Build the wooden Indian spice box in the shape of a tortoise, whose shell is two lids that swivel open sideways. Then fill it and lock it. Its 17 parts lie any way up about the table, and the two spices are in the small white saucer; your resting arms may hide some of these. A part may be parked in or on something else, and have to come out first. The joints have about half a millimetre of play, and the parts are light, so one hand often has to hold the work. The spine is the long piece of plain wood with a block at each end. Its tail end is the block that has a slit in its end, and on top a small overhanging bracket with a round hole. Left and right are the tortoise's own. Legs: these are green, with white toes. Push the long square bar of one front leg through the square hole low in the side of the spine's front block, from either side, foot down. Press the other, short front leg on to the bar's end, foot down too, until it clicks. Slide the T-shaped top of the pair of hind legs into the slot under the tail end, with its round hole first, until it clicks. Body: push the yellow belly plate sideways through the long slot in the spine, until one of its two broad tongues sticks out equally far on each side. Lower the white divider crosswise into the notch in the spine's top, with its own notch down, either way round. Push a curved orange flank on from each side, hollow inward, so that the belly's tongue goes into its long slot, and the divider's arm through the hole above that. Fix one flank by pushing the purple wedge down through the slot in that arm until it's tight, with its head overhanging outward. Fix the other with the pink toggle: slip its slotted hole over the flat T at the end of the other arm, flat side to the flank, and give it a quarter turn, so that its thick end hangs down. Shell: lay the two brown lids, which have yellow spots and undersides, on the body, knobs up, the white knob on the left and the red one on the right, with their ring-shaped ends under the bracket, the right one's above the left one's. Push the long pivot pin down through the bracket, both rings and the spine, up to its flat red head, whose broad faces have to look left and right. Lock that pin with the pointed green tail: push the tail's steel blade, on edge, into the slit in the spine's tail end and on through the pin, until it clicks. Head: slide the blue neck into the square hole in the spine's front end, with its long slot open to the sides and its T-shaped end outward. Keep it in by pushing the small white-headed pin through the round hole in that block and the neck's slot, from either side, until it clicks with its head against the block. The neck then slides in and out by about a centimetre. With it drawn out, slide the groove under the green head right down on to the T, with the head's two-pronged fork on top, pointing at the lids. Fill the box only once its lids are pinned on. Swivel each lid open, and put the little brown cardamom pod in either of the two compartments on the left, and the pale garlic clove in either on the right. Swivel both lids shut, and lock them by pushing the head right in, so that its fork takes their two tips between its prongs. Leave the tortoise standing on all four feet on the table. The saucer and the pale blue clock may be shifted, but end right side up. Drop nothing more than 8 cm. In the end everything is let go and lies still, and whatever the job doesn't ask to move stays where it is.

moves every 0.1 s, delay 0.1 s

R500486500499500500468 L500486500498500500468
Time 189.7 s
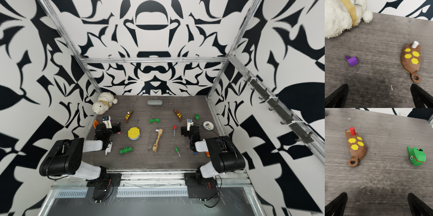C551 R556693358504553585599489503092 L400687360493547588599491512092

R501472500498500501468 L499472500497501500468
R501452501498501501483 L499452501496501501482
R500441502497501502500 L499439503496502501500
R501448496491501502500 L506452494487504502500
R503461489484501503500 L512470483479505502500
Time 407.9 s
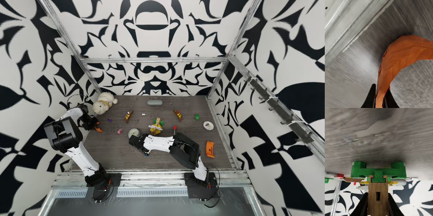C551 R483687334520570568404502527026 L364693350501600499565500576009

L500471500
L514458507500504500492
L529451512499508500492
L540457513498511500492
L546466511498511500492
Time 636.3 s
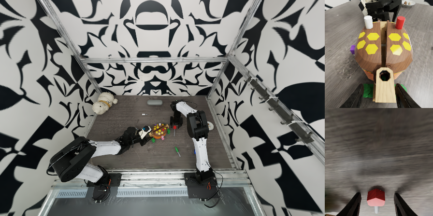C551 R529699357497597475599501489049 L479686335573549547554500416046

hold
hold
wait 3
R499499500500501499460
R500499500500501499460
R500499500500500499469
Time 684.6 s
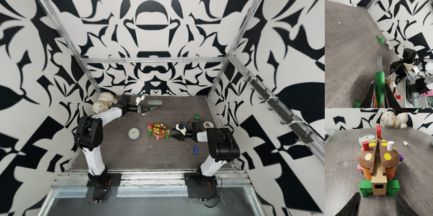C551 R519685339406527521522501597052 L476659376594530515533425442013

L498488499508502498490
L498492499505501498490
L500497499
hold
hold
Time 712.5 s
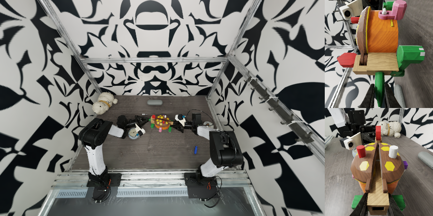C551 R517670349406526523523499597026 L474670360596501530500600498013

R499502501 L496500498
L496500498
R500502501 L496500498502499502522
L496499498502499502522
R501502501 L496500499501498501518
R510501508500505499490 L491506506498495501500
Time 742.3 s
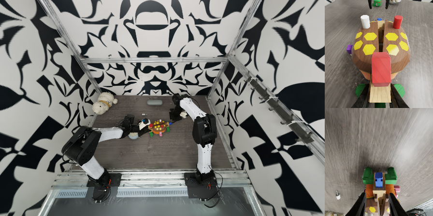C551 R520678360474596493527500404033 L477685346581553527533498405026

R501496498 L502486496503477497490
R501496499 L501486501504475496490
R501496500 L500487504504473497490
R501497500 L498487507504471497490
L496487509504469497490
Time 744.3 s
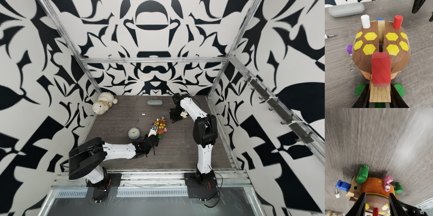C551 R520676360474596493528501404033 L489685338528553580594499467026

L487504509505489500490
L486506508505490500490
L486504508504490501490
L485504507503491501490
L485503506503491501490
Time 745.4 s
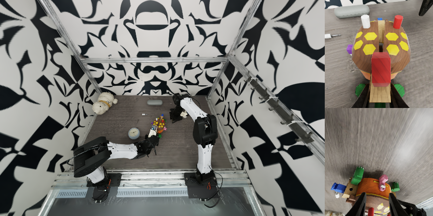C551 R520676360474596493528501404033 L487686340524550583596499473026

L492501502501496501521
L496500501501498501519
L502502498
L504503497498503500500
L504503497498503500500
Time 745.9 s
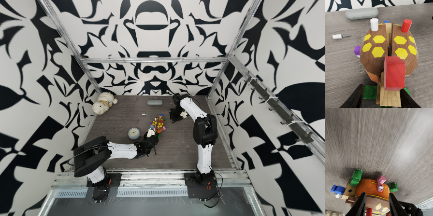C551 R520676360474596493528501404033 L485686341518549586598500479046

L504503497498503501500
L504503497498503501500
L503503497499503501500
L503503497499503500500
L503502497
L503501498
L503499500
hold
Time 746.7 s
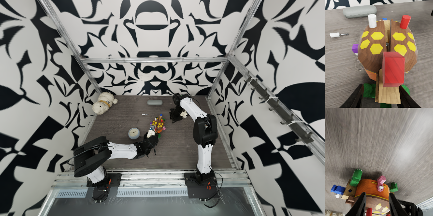C551 R520676360474596493528501404033 L485687341520550584597500477046

hold
L501498501
hold
L498492489
L495486476
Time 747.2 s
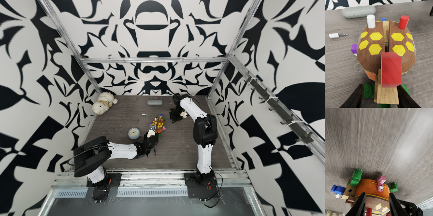C551 R520676360474596493528501404033 L485687340520550584597500476046

L487476469
L481465468
L477464476501495499500
L469468488499495502500
L462473497498496506500
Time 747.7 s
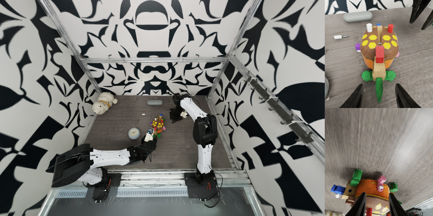C551 R520676360474596493528501404033 L483675329525548584596497473046

L459474501497497507500
L466481509495501513500
L477490513491507518500
L488497518489511522500
L496496519488514521500
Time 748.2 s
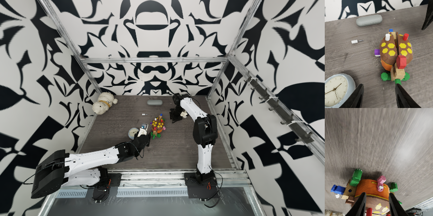C551 R520676360474596493528501404033 L473667333519553582596506474046

L499502519487517521494
L500506518485518521494
L499508518485519519500
L499507519485520518500
L498507519484521516500
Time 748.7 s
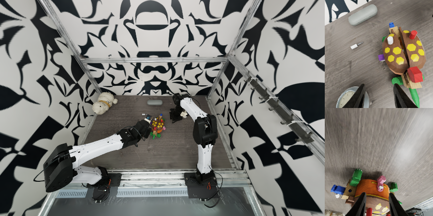C551 R520676360474596493528501404033 L472668346518570569586523454041

L497508520484522514500
L496509520483523511500
L494510520483524510500
R497495498501498497500 L493510520483524507500
R495489496502495495500 L492509519483525505500
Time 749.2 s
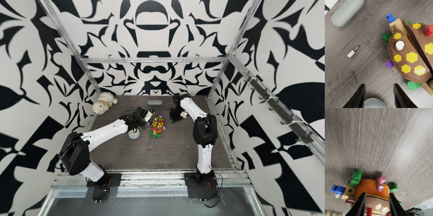C551 R520676360474596493528501404033 L470671359521584551570524432041

R491487493504491490500 L488508519483526502500
R487487491507487485500 L486508519484527499500
R485489489509485482505 L482508518485527496500
R487490489510484481505 L481507516485527493500
R491487492512485481500 L479505514487527489500
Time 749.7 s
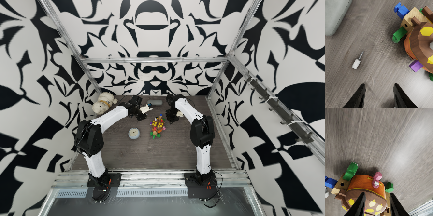C551 R513675355489599495542500409038 L462676374531590530549512414041

R493484495514485481500 L478504513488526486500
R498484499512489486500 L486501501491520488500
R497483499512489486500 L486499500493519486500
R496483499513488485500 L484498501494518483500
R498485500511490487500 L490495502495515485500
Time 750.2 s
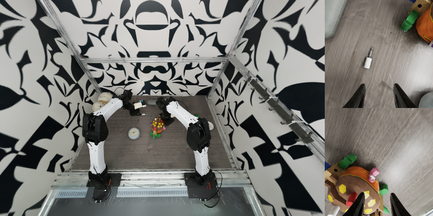C551 R509673352504600504555501417038 L452679382546587516531502405041

R493483498512489487500 L482498505497513483500
R492482498514488486500 L478499504498513480500
R496482500512491489500 L487496501498511482500
R493481498514489488500 L484500503500510480500
R493481498515488487500 L484501503501510478500
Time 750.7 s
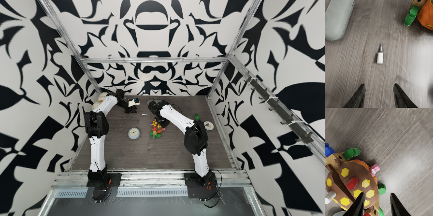C551 R503671348516597517568502426038 L441682390562577511518499402041

R491482497517487485500 L500509504502509479500
R489484495517486485500 L515519500501507482500
R492487498515489488500 L523518495500505486500
R493486499516489488500 L534518495500504489500
R490483498518488488500 L539520496500502492500
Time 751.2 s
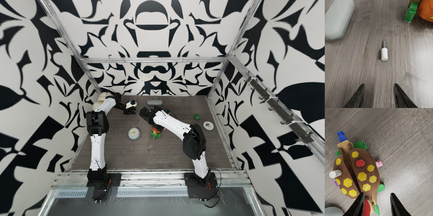C551 R498669344525591534579501438038 L441690392574567509511502401041

R493484500516490490500 L530514496498501493500
R489484497517489491500 L519505497497500494500
R489483497519489490500 L508494500498499494500
R486483493521487489500 L501494499497498495500
R482482490523485489500 L501495497496498495500
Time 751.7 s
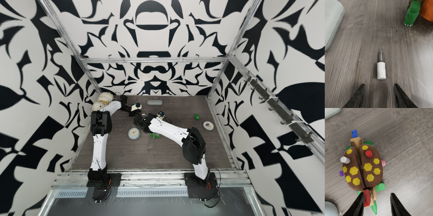C551 R493667339528581551587500451038 L450695392575565509508505400041

R481483489524485490500 L501495495495498495500
R481482490525486491500 L501496495495499496500
R480486489526487492500 L500497495496499497500
R479491488527487493500 L501498496497500498500
R485504492523490495500 L501499497
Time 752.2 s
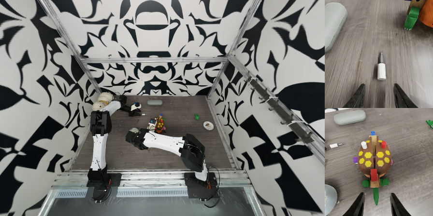C551 R485668330524564573596498470038 L450693391578562508510501400041

R489511499518494498500 L500500498
R492513504514497500500
R492512506512498501500
R494513507510498500500
R497514508508499499500
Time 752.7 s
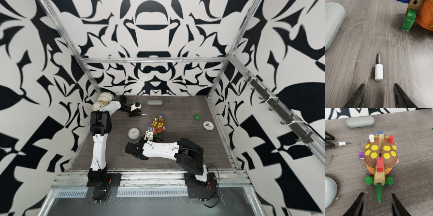C551 R484674328520555581597501476038 L450693390578562507509499400041

R497513509506499498500
R498511509505500497500
R499510508505500497500
R501510508505500496500
R502511508505500496500
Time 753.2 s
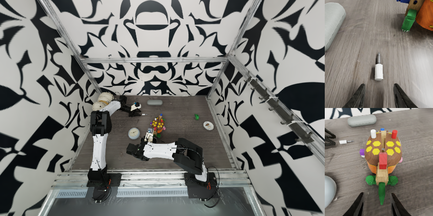C551 R483678329518554582597502477038 L450693390578562507509499400041

R502511508505500496500
R501508507505500496500
R501505506505500496500
R501502505505500496500
R502502505504500495500
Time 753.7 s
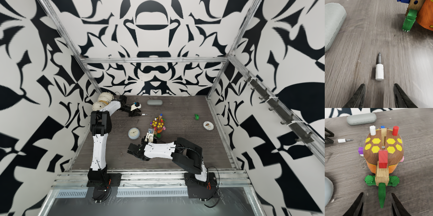C551 R483681330518554582597503477038 L450693391578562507509500400041

R502502505504500495500
R502501505504501495500
R502501504504501496500
R500500503503500498500
R499497502
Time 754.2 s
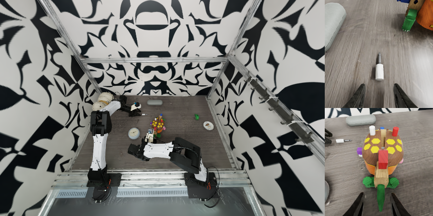C551 R484682331520551584597499477038 L450693391578562507509500400041

R499497501
R499498500
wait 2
R502500500499501501500 L503502500
R504501501499502501500 L506504500500501501500
R505502502499503501500 L509506500
R506503502499503501500 L511508500
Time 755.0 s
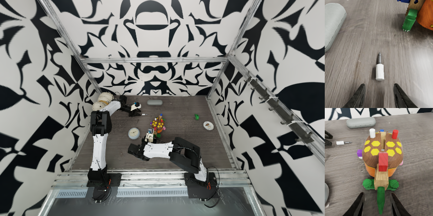C551 R484681332521550584597499477038 L450694391578562507509500400041

R505504503500503501500 L511510500
R504506504 L514510500
R504507505 L514511500
R504508506 L514513499
R503509506 L510511498
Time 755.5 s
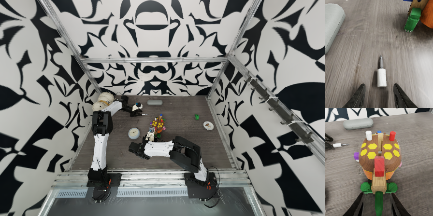C551 R486682334522550584597501474038 L453696392578562508508502400041

R503510506 L507509497
R502510506 L504508497
R503511506 L503508496
R503511506 L503508495497499501500
R502512506 L503508495497499501500
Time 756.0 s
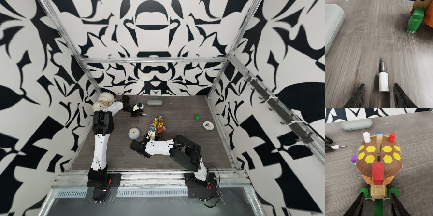C551 R487683337523549584596501473038 L454696392578562508509502400041

R502512506 L503507496
R501512505 L503502498
R502512505
R501511505
R501511503
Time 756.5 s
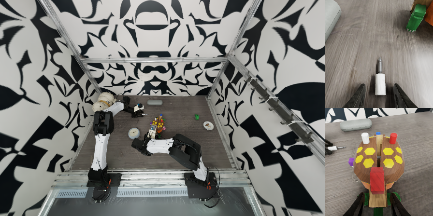C551 R488684340523549584596501473038 L455698391578563507509500400041

R500510501
R500509499
R500509498
R500509498
R500508498
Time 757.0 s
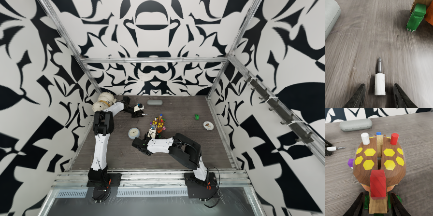C551 R488685340523549584596500474038 L455698391578563507509500400041

R500505498
R500503499
R499502499498500501461 L500499500500500500460
R499501499499500501461 L500499500500500500460
R500500500499500500475 L500499500500500500482
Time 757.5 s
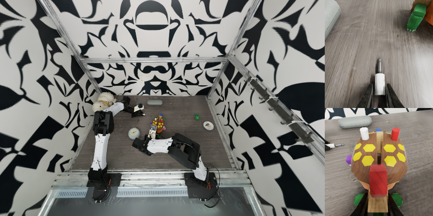C551 R488687340523550584597500474025 L455698391578563507509500400016

R500500500499500500475 L500499500500500500488
R500500500499500500475 L500499500500500500488
L500499500500500500488
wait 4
R500490500
R500480499
R513481491500498501490
R526482484501496501490
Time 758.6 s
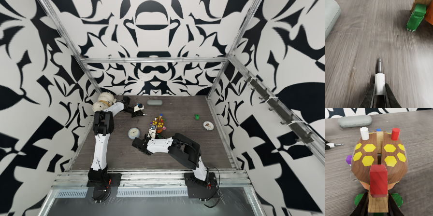C551 R488686340523551583597499474026 L455698391578563507509500400013

R525484485502497501490
R515490491503498501490 L500486500
R505496497505498501490 L500472500
R503498498505499501490 L511464495501504498490
R503499499504499501490 L522457492503508497490
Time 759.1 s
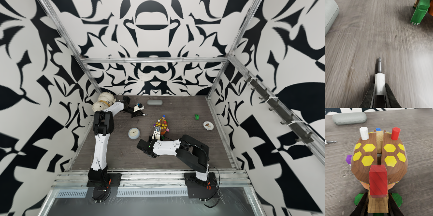C551 R495686336521552583597499476026 L455697390577563505509497400013

R500498499503499501490 L528457488503510496490
R501499499 L536461483504513494490
R501501499 L539466479503514492490
R501502499 L538470478503514491490
R501501499 L538477478503513490490
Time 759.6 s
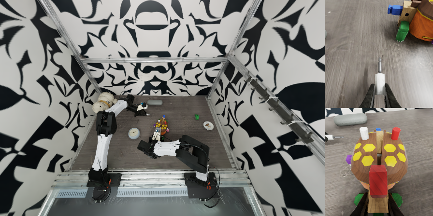C551 R495686336520551584597500477026 L468689384579561494495496400013

R501501499 L535484479502512490490
R501501498 L531489481502511491490
L526493483501509492490
R501501499 L522495487501507493490
L518497490500505494490
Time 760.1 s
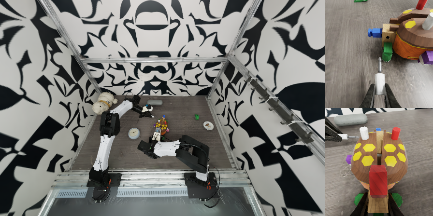C551 R495687336520551584597500477026 L479687378581556485483499402013

L516499491499504495490
L514499493500503495490
L513500494500502495490
L513500495499502496490
L513497496500502496490
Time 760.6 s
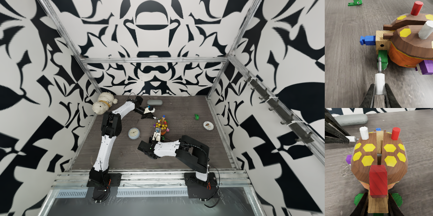C551 R495687336520550584597500477026 L483688375581555482480499402013

L513495498500502495490
L511495499501501495490
L508495500500501495490
L506496501500500496490
L505496500500500496490
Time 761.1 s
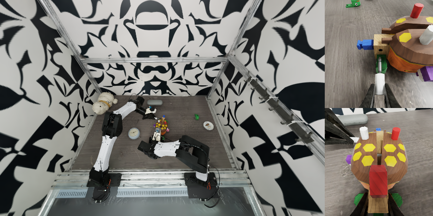C551 R495687336519550584597500478026 L485688374582555482479499402013

L505496500500501496490
L504496499500501496490
L504496499500501497490
L503497499
L502498500
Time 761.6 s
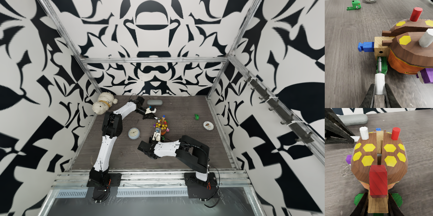C551 R495687336519550584597500478026 L486687374583553481478500402013

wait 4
L501499500500500500490
L502498499499500499490
L502498499
L501498499
hold
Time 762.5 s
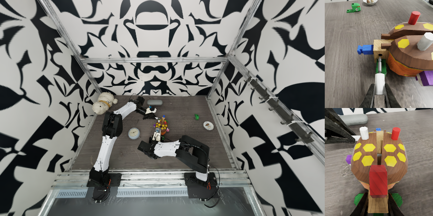C551 R495687336519550584597500478026 L487687374584551481478500403013

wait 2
L502499499
L503499499
L504500499
L504500499
L504500499
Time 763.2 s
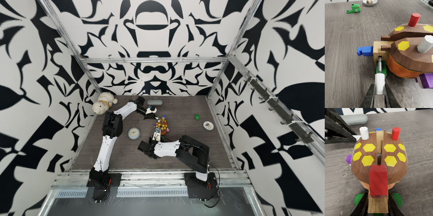C551 R495687336519550584597500478026 L488687374584551480478499403013

L504500499
L504500498
L504500499
L503500499
L503500499
